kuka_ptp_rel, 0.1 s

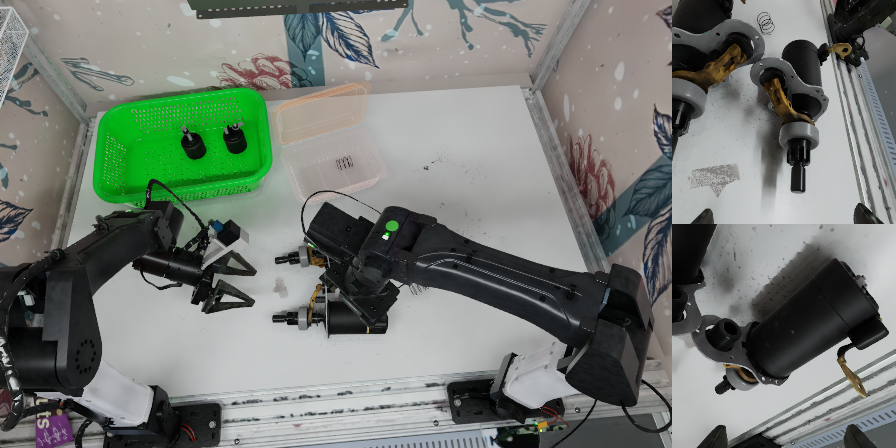R joints 56 90 77 -67 -5 104, 164 -39 147, 0 20 -98, -74 -66 -13, 64. L joints -4 98 53 -61 59 77, 221 142 101, -21 -85 -49, -89 -4 46, 76. Camera -43 -7 847, 45 -3 -89, -8 -100 -1

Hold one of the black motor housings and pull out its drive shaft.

R: GRIP(63.7)
L: PTP_REL {A1 -0.39, A2 0.15, A3 -1.00, A4 0.92, A5 0.11, A6 -0.04}
L: GRIP(76.0)
